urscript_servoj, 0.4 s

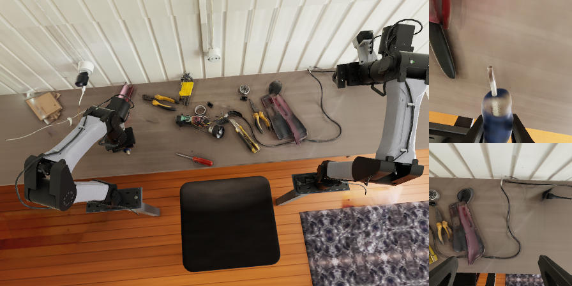R joints -12 76 99 -83 -6 -12, 278 -440 302, 48 1 -88, 2 -100 0, 92. L joints -20 79 50 -64 1 -32, 187 337 61, -6 2 -100, 21 -98 -4, 29. Camera -148 14 1011, 32 -2 -95, -8 -100 -1
servoj([-0.2150, 1.3329, 1.7194, -1.4570, -0.0995, -0.2114]) # right
rq_move(0) # right
servoj([-0.3490, 1.3830, 0.8759, -1.1239, 0.0125, -0.5634]) # left
rq_move(175) # left

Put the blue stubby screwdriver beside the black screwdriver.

servoj([-0.3128, 1.2982, 0.7434, -1.0222, 0.0094, -0.3030]) # left
rq_move(255) # left
